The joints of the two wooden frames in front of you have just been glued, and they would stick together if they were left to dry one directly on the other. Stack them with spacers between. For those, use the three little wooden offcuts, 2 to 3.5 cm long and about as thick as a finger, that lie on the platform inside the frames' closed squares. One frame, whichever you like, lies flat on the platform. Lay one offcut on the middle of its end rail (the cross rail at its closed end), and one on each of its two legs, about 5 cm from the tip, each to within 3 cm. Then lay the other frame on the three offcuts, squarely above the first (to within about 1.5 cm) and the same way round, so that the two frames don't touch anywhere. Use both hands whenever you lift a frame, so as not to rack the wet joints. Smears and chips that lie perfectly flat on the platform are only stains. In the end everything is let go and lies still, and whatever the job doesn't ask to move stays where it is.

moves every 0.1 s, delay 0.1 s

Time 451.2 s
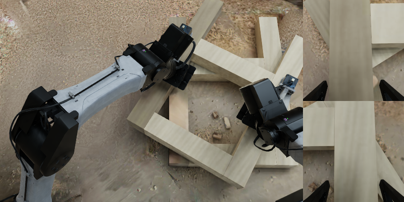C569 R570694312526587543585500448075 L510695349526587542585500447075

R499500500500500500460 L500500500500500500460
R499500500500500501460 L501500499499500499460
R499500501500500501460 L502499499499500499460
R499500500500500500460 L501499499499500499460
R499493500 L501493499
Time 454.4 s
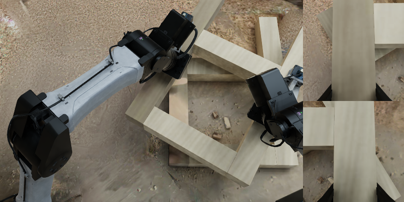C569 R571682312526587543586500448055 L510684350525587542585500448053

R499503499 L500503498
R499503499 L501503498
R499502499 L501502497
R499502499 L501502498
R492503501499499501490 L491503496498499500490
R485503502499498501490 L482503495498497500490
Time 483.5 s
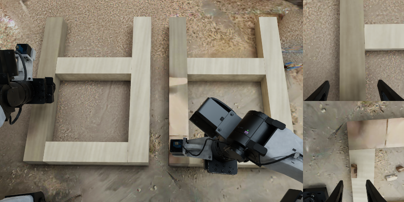C569 R530691284484599500507501600040 L416694336501587550600500498078

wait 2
R500507500
R500513501501501501500
R500517500
R498511502
R495507505502501502500
R495507505502501503500
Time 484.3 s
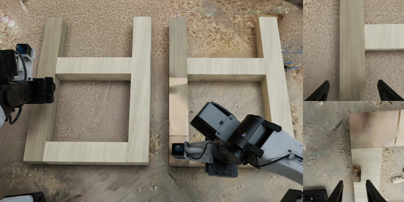C569 R531695283485599499507502600040 L416694336501587550600500498078

R497509504
R498510503
R496509503
R496508504
R496505503
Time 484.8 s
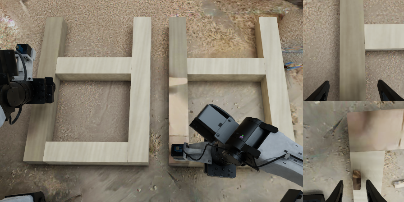C569 R531699283485599499507502600040 L416694336501587550600500498078

R497502503
R497500503
R498500502
R498500502
R498500502
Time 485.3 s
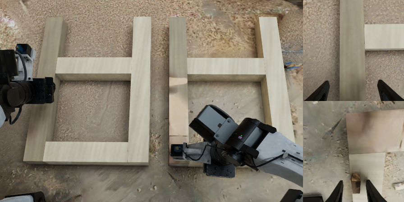C569 R531700283484599500507501600040 L416694336501587550600500498078

R498500502
hold
hold
hold
hold
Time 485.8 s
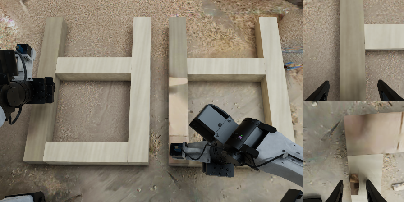C569 R530700284483599501508501600040 L416694336501587550600500498078

hold
R501500499500500500495
R501500499500500500495
R501500500501500500492
R500499500501500500492
R500499500501500500492
R499499501501500500492
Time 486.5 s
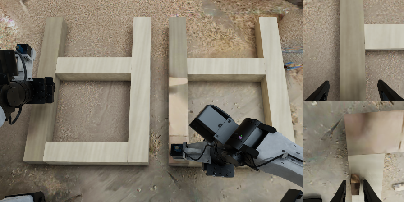C569 R531700284483599500508501600029 L416694336501587550600500498078

R500499501501500500492
R500499501501500500492
R500499501501500500492
R500499501501500500492
R500499501501500500493
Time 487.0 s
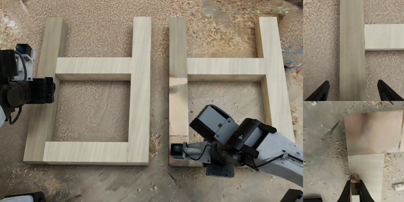C569 R531700284483599500508501600015 L416694336501587550600500498078

R500500501501500500495
R500500501500500500495
R500500501500500500495
R500500500500500500495
R500500500500499500506
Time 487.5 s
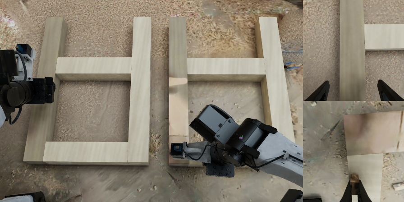C569 R530700284483599501508500600011 L416694336501587550600500498078

hold
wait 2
R505493501500501500500
R510486502500503500500
R523486506500507500500
R531489507500509499500
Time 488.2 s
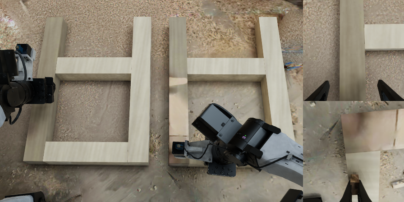C569 R532698285482598502511500599011 L416694336501587550600500498078

R530493506499508499500
R528501501498506498500
R525505498497504497500
R522506497497504498500
R517504498497503499500
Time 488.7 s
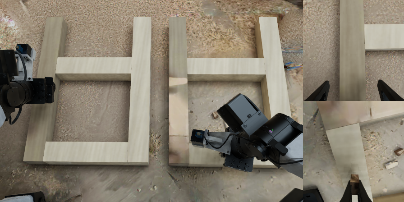C569 R542696288482598506523498597011 L416694336501587550600500498078

R514504498498502499500
R510503497
R507505496
R505507496
R504510496497500500500
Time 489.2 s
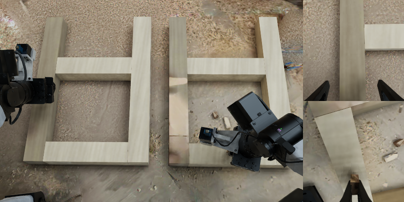C569 R547697289484598506527498596011 L416694336501587550600500498078

R503510497
R501506499
R499504499
R499503498
R499503498
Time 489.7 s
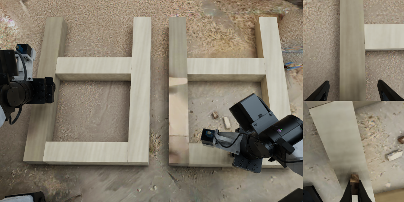C569 R548699288484599506527499596011 L416694336501587550600500498078

R499503497
R499502498
R499502498
R499502498
R499501498
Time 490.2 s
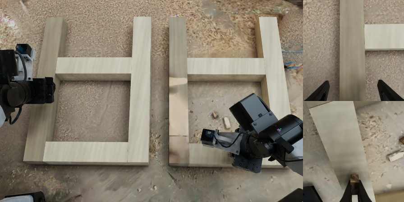C569 R548700288484599505527500596011 L416694336501587550600500498078

hold
hold
hold
R500500500500500500532
R500500500500500500532
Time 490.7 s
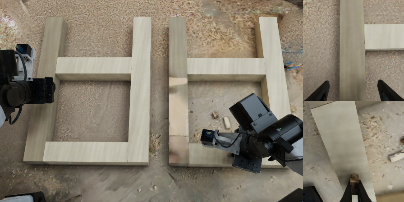C569 R548700288483599504527501596017 L416694336501587550600500498078

R500500500500500500519
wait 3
R500489500
R500478500
R500462504501505501500
R500450508502509502500
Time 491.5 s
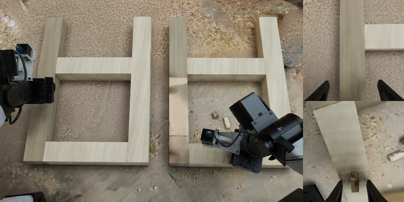C569 R548697288483599504527501596041 L416694336501587550600500498078

R501461511501517502500
R504478511500522502500
R505493511498526502500
R504496515499528502500
R502496519501529503500
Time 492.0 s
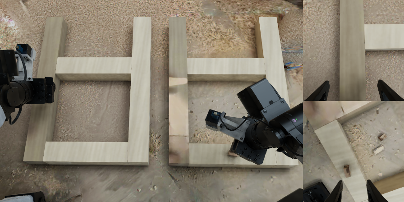C569 R548687292481598509545501589041 L416694336501587550600500498078

R500495523503530503500
R500494527505530503500
R500494529506530503500
R501493530507531502500
R501492531508531502500
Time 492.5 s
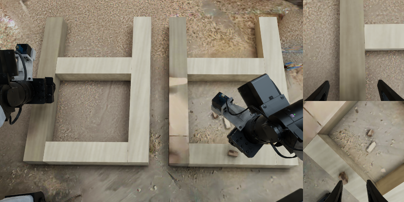C569 R548688297482597514571504570041 L416694336501587550600500498078

R501492532508531502500
R500491533508531502500
R500491533509531502500
R500492533510531502500
R501502530509527501500
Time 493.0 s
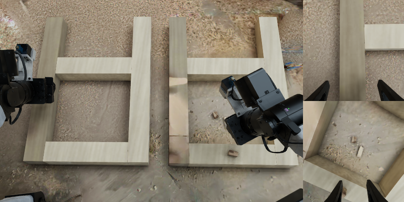C569 R549689305487597522591503542041 L416694336501587550600500498078

R501510526509522501500
R500515522508517500500
R501516517507514500500
R500508516507510500500
R499505514507507500500
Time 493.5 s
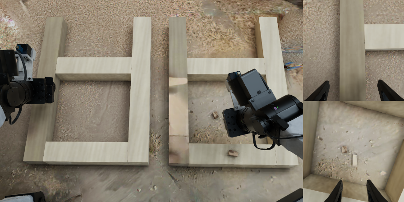C569 R549695309492596527598502522041 L416694336501587550600500498078

R499504512506505499500
R500506510505504499500
R501507509505503499500
R501506509505503499500
R501506509505502499500
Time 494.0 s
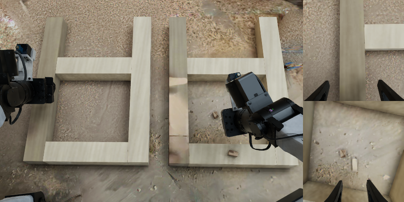C569 R549699310492595529598503518041 L416694336501587550600500498078

R500504510505502498500
R501502509505502498500
R501499509505502498500
R501497508504502499500
R501497508504502499500
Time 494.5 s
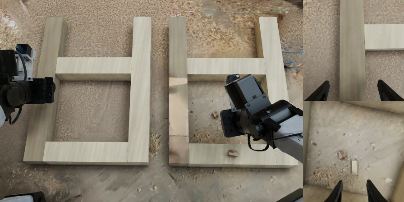C569 R549701311492595530598503518041 L416694336501587550600500498078

R501497507504502498500
R501497507504502498500
R501498505503502499500
R500498503
hold
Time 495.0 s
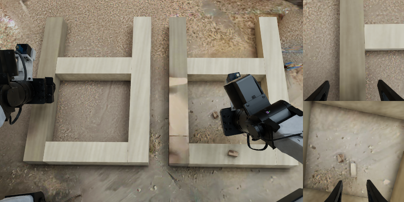C569 R549700313494594533599501517041 L416694336501587550600500498078

hold
hold
hold
R499506500
R499513500
R500520500
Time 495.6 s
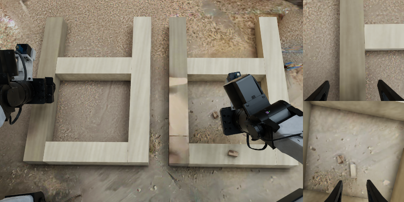C569 R549701313494594534599501516041 L416694336501587550600500498078

R500523499
R499519501
R498515502
R498510503
R499509502
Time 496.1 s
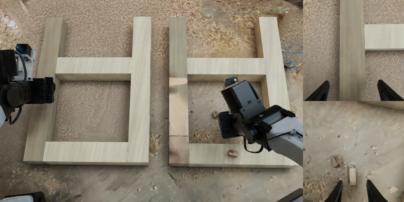C569 R550708313495594533599500516041 L416694336501587550600500498078

R499509501
R500511500
R500512499
R500510499
R500507499
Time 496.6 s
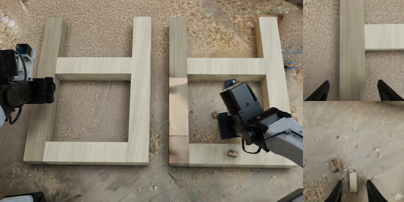C569 R549711313494594534599500516041 L416694336501587550600500498078

R500504499
R500503499
R501503498
R501503498
R501503497
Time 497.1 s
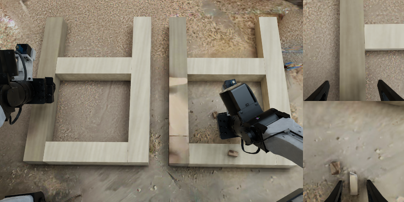C569 R549712314494594534599501516041 L416694336501587550600500498078

R501502498
hold
hold
hold
R500500500499500500495
R500500500499500500495
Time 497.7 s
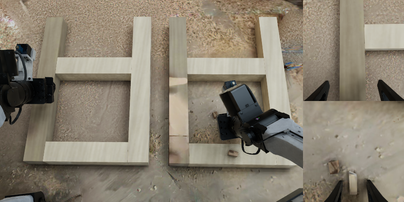C569 R549713313494594534599500516041 L416694336501587550600500498078

R500500500499500500492
R500499500500500500492
R500499500500500500492
R500499500500500500492
R500499500500500500492
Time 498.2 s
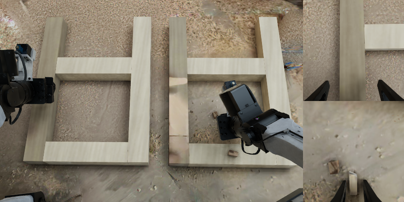C569 R549713313494594533599501516028 L416694336501587550600500498078

R500499500500500500492
R500499500500500500492
R500499500500500500492
R500499500500500500492
R500499500500500500494
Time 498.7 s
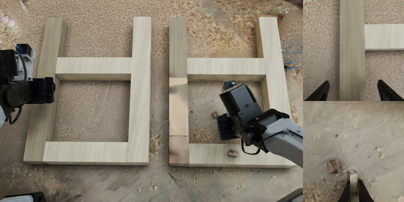C569 R549713313494594533599501516014 L416694336501587550600500498078

R500499501500500500495
R500499501500500500495
R500499501500500500495
R499499501500500500495
R499493501500500500506
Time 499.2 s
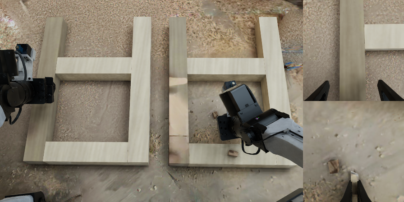C569 R549713313494594533599500516010 L416694336501587550600500498078

R499486501
R499476501
R500467500
R501468499
R502473497
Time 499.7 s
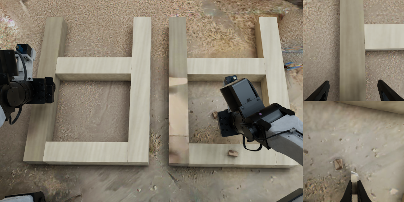C569 R549705314494594534599501516010 L416694336501587550600500498078

R504487494
R504495494
R503499495
R501498498
R500497500
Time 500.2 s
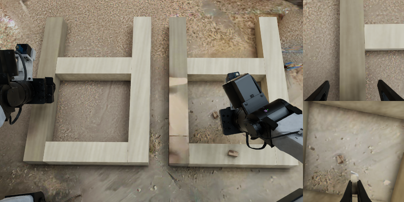C569 R549701313495595532599500516010 L416694336501587550600500498078

R500497501
R499498501
hold
hold
hold
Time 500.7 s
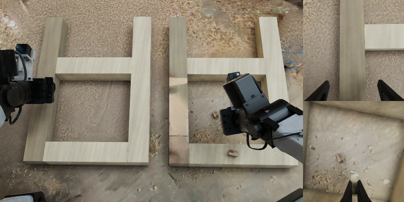C569 R549700313495594532599500516010 L416694336501587550600500498078

R500490502
R500480503
R507471516
R514468527
R521481534
R521496534496497498500
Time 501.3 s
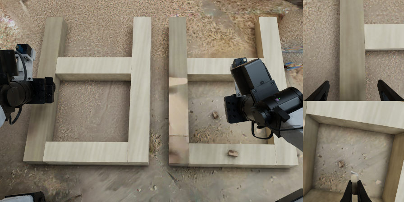C569 R552689320494593537599501513010 L416694336501587550600500498078

R519508531495495498500
R517509532495495499500
R516505536497495500500
R515504538498495501500
R515505538498495501500
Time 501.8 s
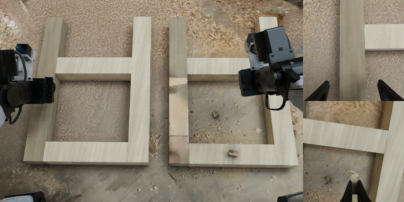C569 R561689335496594535599500512010 L416694336501587550600500498078

R515505538498495501500
R515506537498496500500
R515506537498496501500
R516507536498496501500
R516508536497497501500
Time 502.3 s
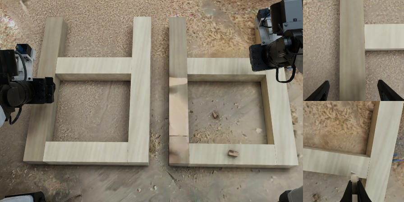C569 R569688352496593536599499514010 L416694336501587550600500498078

R517509536497497501500
R516509536496497501500
R516510534496497501500
R516513533496497501500
R516515531495497501500
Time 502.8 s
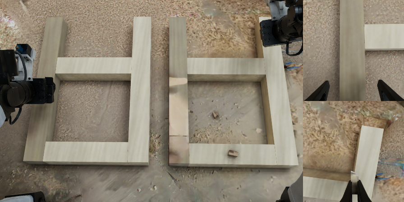C569 R578687369496593537599499514010 L416694336501587550600500498078

R515517529495497501500
R511517519495497502500
R507523510495497502500
R504527505494497502500
R503528507495498502500
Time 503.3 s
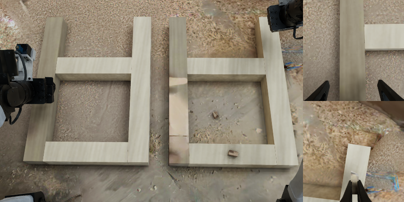C569 R584689380496593537599498515010 L416694336501587550600500498078

R502528508496498502500
R502525506497498502500
R502520505498499502500
R501518506
R501518506
